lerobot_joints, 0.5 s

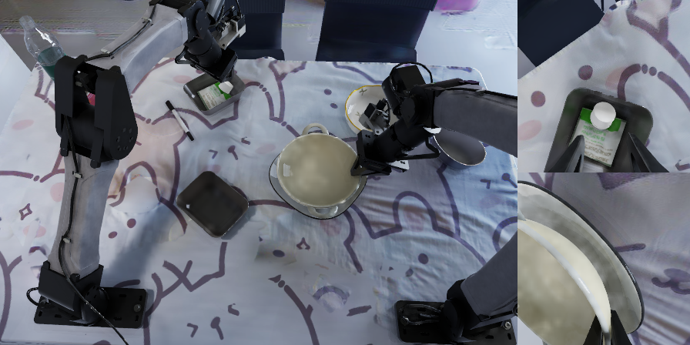R joints 16 101 63 -47 -23 16, 286 -174 59, -4 41 -91, 1 -91 -41, 7. L joints -20 140 128 -57 5 12, 526 129 82, 32 -19 -93, -54 -84 -1, 42. Camera -77 -1 737, 46 4 -89, 5 -100 -2
{"right_j1.pos": 15.6, "right_j2.pos": 100.6, "right_j3.pos": 62.9, "right_j4.pos": -47.1, "right_j5.pos": -23.3, "right_j6.pos": 15.6, "right_grip.pos": 8, "left_j1.pos": -19.7, "left_j2.pos": 139.9, "left_j3.pos": 128.5, "left_j4.pos": -56.7, "left_j5.pos": 4.6, "left_j6.pos": 11.7, "left_grip.pos": 45}

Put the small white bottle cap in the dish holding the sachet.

{"right_j1.pos": 15.1, "right_j2.pos": 100.9, "right_j3.pos": 62.7, "right_j4.pos": -46.7, "right_j5.pos": -23.3, "right_j6.pos": 15.1, "right_grip.pos": 0, "left_j1.pos": -19.4, "left_j2.pos": 136.1, "left_j3.pos": 127.9, "left_j4.pos": -57.3, "left_j5.pos": 4.8, "left_j6.pos": 11.9, "left_grip.pos": 45}
